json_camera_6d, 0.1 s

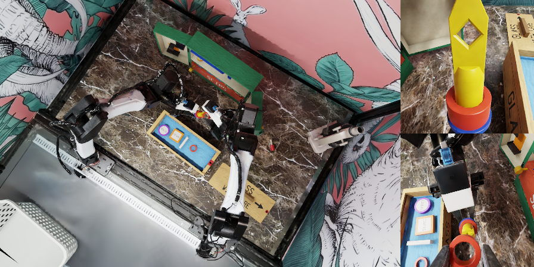R 30 -60 1038, -64 -38 67, 64 -74 19, 29. L -18 -78 1147, 81 46 37, -45 89 -11, 15. Camera 1229, 0 -12 -99
{"right": {"position": [0.030, -0.060, 1.038], "rotation": [-0.425, -0.551, -0.718, 0.639, -0.744, 0.193], "gripper": 0.029}, "left": {"position": [-0.018, -0.078, 1.147], "rotation": [0.382, 0.077, -0.921, -0.448, 0.887, -0.112], "gripper": 0.015}}

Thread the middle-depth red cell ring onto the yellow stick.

{"right": {"position": [0.022, -0.066, 1.037], "rotation": [-0.422, -0.526, -0.738, 0.632, -0.755, 0.177], "gripper": 0.025}, "left": {"position": [-0.018, -0.078, 1.147], "rotation": [0.383, 0.077, -0.921, -0.448, 0.887, -0.112], "gripper": 0.000}}
